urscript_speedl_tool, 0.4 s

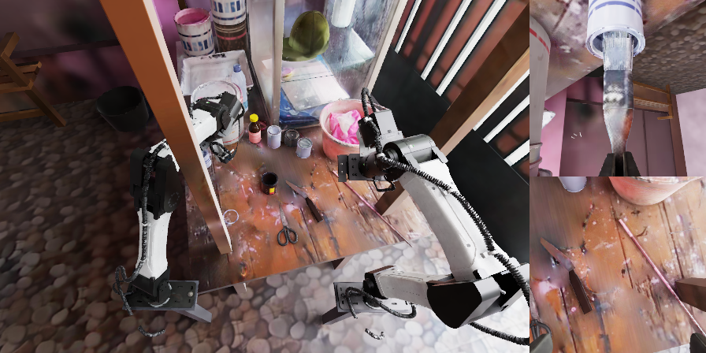R 251 580 404, 2 88 47, 100 -2 -1, 93. L -235 660 605, -58 69 43, -60 -1 -80, 6. Camera 826, -1 83 56, 100 1 0

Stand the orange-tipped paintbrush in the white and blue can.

speedl(in_tool([0.000, 0.000, 0.000, 0.00, 0.00, 0.00]), a=5) # right
rq_move(0) # right
speedl(in_tool([0.019, 0.001, 0.017, 0.00, 0.00, 0.00]), a=5) # left
rq_move(254) # left
